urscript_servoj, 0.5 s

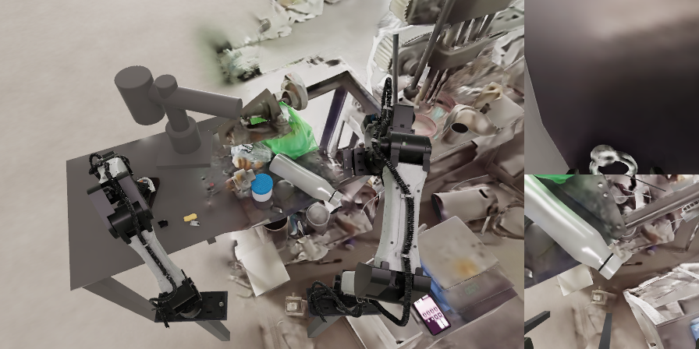R joints -13 76 99 -84 -7 -12, 272 -265 312, 49 2 -87, 1 -100 -1, 94. L joints 32 120 88 -59 0 -42, 328 428 25, -2 -2 -100, 96 -28 -1, 40. Camera -179 1 950, 56 0 -83, -3 -100 -2
servoj([-0.2231, 1.3298, 1.7200, -1.4691, -0.1247, -0.2033]) # right
rq_move(0) # right
servoj([0.5584, 2.1000, 1.5403, -1.0380, 0.0038, -0.7349]) # left
rq_move(145) # left

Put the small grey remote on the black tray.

servoj([0.5595, 2.0981, 1.5455, -1.0312, -0.0027, -0.7291]) # left
